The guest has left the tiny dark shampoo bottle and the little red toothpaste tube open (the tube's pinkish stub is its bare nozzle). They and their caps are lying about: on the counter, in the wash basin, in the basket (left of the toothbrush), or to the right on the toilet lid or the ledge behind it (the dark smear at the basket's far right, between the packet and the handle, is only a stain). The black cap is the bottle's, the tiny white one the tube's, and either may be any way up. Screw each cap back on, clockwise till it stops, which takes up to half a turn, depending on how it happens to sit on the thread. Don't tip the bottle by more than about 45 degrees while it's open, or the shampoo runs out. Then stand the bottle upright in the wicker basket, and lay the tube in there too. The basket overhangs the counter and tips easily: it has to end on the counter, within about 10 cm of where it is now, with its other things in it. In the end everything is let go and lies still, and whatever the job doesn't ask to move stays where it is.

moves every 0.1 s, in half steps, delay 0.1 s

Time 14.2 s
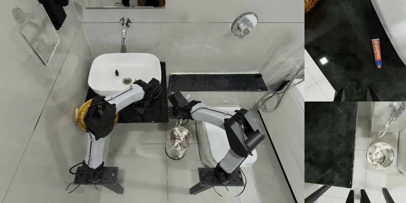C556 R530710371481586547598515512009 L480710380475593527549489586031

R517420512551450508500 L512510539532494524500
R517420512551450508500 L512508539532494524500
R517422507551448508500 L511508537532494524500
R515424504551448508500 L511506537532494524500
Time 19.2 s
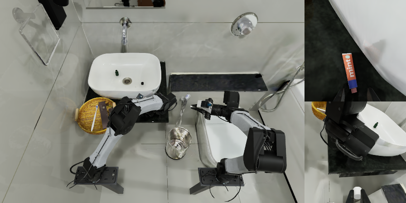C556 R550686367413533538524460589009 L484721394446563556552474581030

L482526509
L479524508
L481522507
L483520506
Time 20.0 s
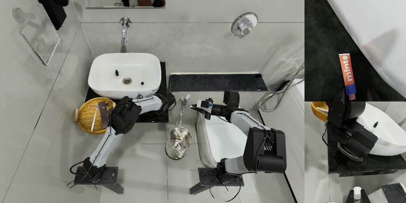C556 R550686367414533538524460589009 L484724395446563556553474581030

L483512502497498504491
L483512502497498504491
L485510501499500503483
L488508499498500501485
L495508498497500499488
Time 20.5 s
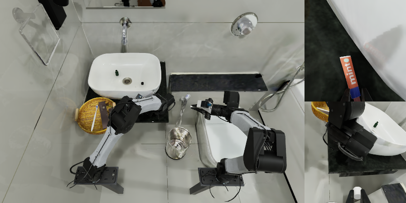C556 R550686367414533538524460589009 L482725395444561556554475580009

L499506498496500496492
L501506497496498496492
L501506497497498495495
L501506497497498495493
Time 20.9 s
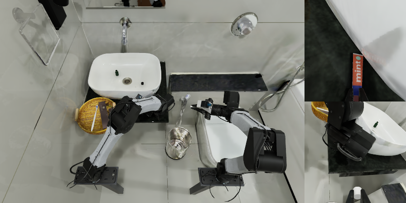C556 R550686367414533538524460589009 L482725395444561557554475580008

L501506497497498495493
L501504497
L501504497
L501504497
L501504497
L501504497
L501504497
L501504497
L502502495
L504498489
L506492475495500498493
L507484461493500499493
L505480433486504507493
L500476413480506514493
L501476421483506515493
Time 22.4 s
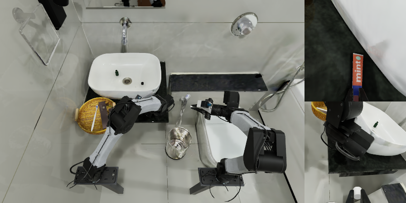C556 R550686367414533538524460589009 L481725391443562554554479581008

L501474426485506514493
L498474436487504513493
L494472438487504513493
L497472444488506512493
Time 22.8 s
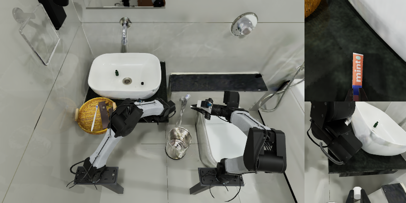C556 R550686367414533538524460589009 L480725382439562550557490581008

L498472452491506509493
L502474459492504506493
L503474465496504504493
L505476469496504504493
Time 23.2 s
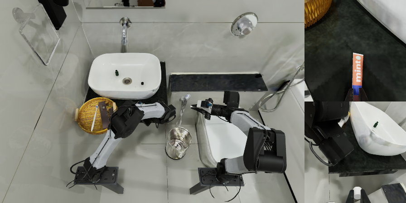C556 R550686367414533538524460589009 L479725377437561548559497581008

L504478467496504504493
L506478471497504504493
L506482475
L507484479
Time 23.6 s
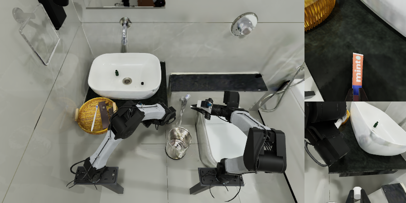C556 R550686367414533538524460589009 L478725375436560548560499580008

L509484482
L509484482
L509484482
L509484482
L509484482
L509484487
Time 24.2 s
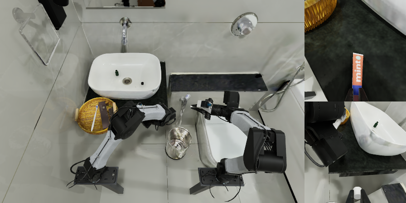C556 R550686367414533538524460589009 L479725373436560548560500580008

L506484495
L503484501
L501486506
L499486507
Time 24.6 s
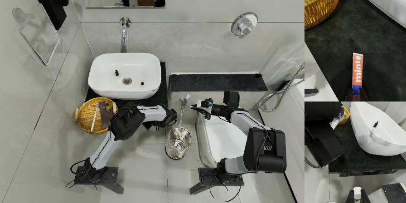C556 R550686367414533538524460589009 L479725372437562547560501580008

L499488507
L499490507
L499494507
L499494507
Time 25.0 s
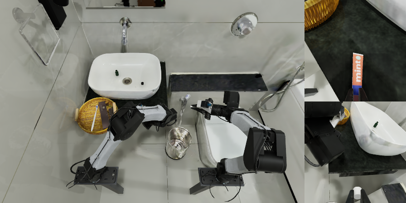C556 R550686367414533538524460589009 L479724372437562548560500580008

L499496507
L500496504
L500498504
hold
L501500502500500500532
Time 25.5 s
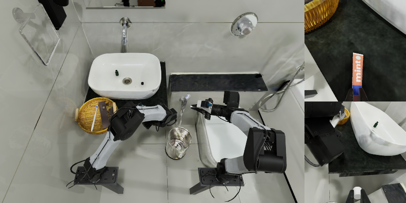C556 R550686367414533538524460589009 L479723372437561548561500579008

L503500501500500500532
L503500501500500500523
hold
hold
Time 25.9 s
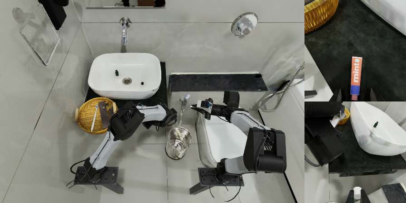C556 R550686367414533538524460589009 L479723372437561549561500579039

hold
L490504507497498499500
L480504514495498498500
L477506516494500496500
L473506518495498494500
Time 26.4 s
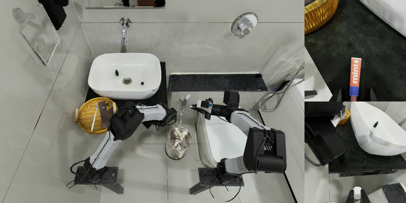C556 R550686367414533538524460589009 L478723374437561548561500580039

L478506515495500494500
L491506509495500494500
L497508504489500487500
L499508498483500479500
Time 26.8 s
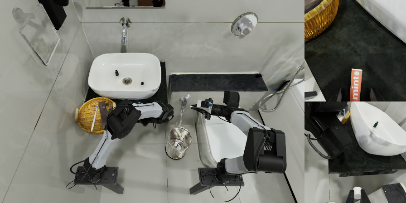C556 R550686367414533538524460589009 L475722376438563546560501580039

L499506498475498468500
L501508497472496460500
L504512496467498456500
L509520491464498453500
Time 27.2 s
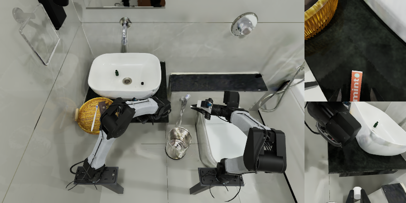C556 R550686367414533538524460589009 L474721377446575539558499582039

L513524489464500453500
L517524489463502451500
L517522489464502451500
L520520490465502448500
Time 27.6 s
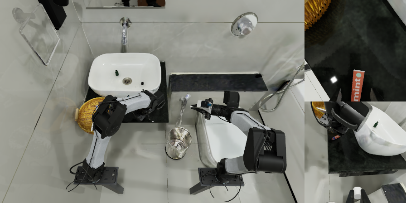C556 R550686367414533538524460589009 L474722376461589524556501583039

L522518491467502447500
L524516490467502447500
L524518490467502447500
L527518491469502446500
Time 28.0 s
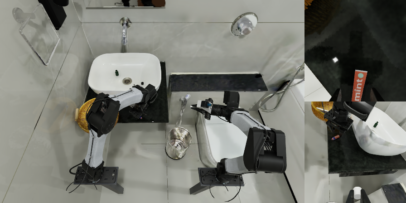C556 R550686367414533538524460589009 L473724376480598509554503584039

L528512493479504457500
L529508495487506469500
L529506495494506478500
L525506497497504484500
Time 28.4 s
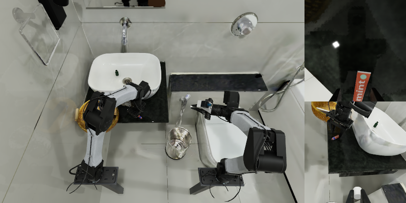C556 R550686367414533538524460589009 L474725375493600500554504584039

L520506499498504487500
L519504502501502488500
L514504502500502491500
L507504501
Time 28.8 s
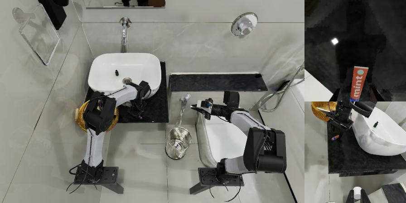C556 R550686367414533538524460589009 L476725375498600500555502584039

hold
hold
hold
hold
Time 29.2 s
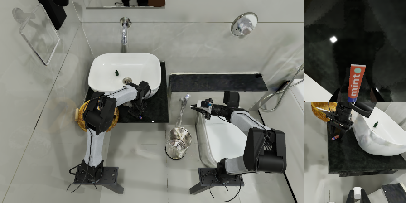C556 R550686367414533538524460589009 L477726375499600499555501583039

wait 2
L496506497
L498512496
L498510496
L500512500
L502514504
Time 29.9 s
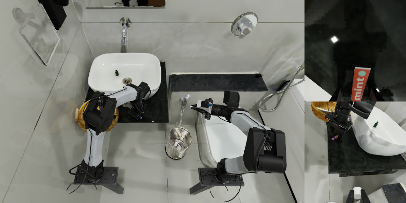C556 R550686367414533538524460589009 L477727374499600499555501583039

L501512502
L501510502
L500510500
L500510500
L500510500
L500510500
L500510500501500502491
L500510500501500502491
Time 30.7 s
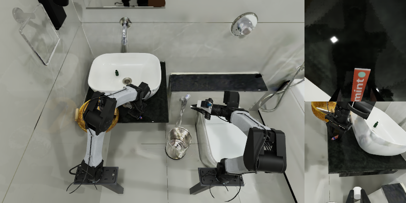C556 R550686367414533538524460589009 L477727374499600499555501583036

L501510502501500502482
L502510504500500500482
L502510504500500500484
L503510505500500500488
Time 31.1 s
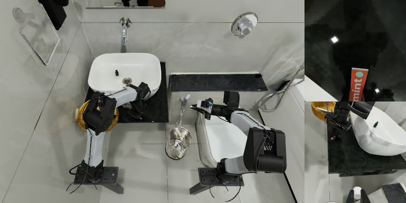C556 R550686367414533538524460589009 L476727373499600499555502583013

L503510505502500499489
L503510505502500499490
L503510505502500499494
L503510505502500499494
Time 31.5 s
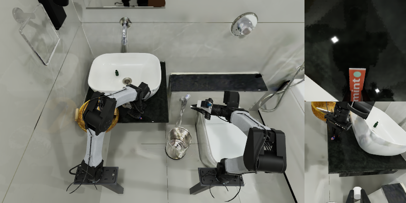C556 R550686367414533538524460589009 L476727373499600499555502583013

L503510505502500499494
L503510505
L503510505
L503510505
L503510505
L503510505
L503510505
L503510505
R487500502 L504498504
R477500503497500499500 L506486504
R450502507496500497500 L515466495503494492490
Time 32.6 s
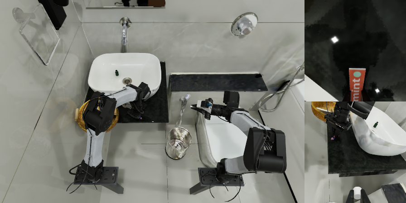C556 R548686367413533537523460589009 L476727373499600499555502583013

R429504510493502495500 L525446488504492485490
R436502514493506495500 L527440487505490482490
R436500520493510495500 L531430478506486475490
R435502527493512495500 L537432471504484471490
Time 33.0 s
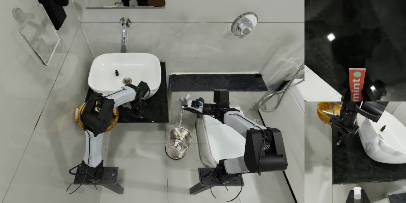C556 R537686366413536533519463591009 L478722373505600502551496586013

R427502529493512495500 L540436464502484468490
R422500532493512495500 L532432480501484466490
R421496539493514495500 L519428493503484465490
R423492543495514494500 L509426505504484467490
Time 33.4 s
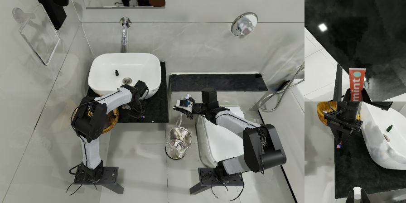C556 R524687367414541531517466593009 L482715369518598504544488589013

R422494541495514494500 L492428520502482468490
R421496539493514495500 L478430533502482468490
R422498536493514495500 L473432540502484468490
R420500537493514495500 L482436540504486467490
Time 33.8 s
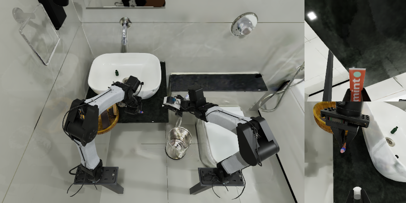C556 R510686369416545530517469594009 L478708374530595507532483593013

R419500535493514495500 L493436539506490466490
R423504534493512495500 L501438538508492467490
R449506527494512496500 L508444530509496473490
R460512527496512496500 L512448523509498478490
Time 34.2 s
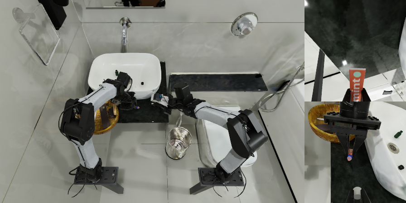C556 R497685372417547530517471594009 L474705378540591510523480595013

R465514524496512496500 L513452518509500482490
R461512524496508497500 L511452517510498484490
R463510520496506497500 L509454518509498487490
R469510520497506499500 L508456516509498487490
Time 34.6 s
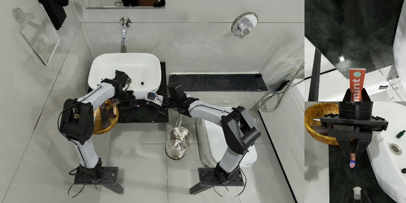C556 R492687374419549531519472594009 L475704380544589511522478595013

R474508520497508499500 L509458513507498488490
R480508514499506498500 L508458512507498488490
R483508515499506498500 L507460510508500489490
R482508518 L506460508506500490490
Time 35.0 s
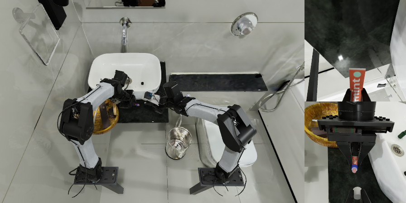C556 R489688375419550531519473594009 L475704380546588512521477595013

R478510520 L506462508507500492490
R478512518 L506466508505500493490
R482510513 L504476504
R488506512 L503490501
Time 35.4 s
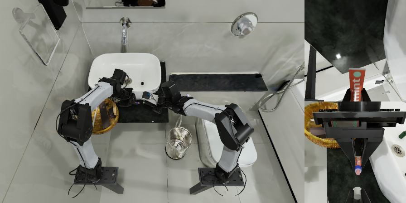C556 R487689375420551531519473594009 L476699382549586515520472594013

R491502513 L500500496
R491502513 L498504496
R491502513
R491502513
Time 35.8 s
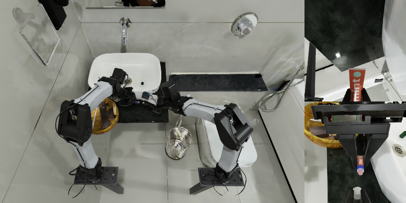C556 R487689376420551531520474594009 L476699381549586514520473594013

R492502511
R495498507
R496494506
R498492505
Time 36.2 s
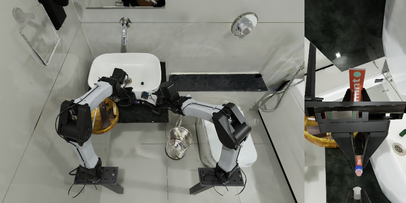C556 R486690377420551532521474594009 L476699381549586514520473594013

R499494503
hold
hold
hold
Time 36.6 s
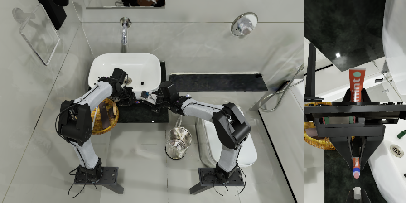C556 R486689377420550533521473594009 L476699381549586514520473594013

hold
R502502499528482489500
R502502499557464476500
R502502499582450466500
R502502499595442462500
R502502499600438459500
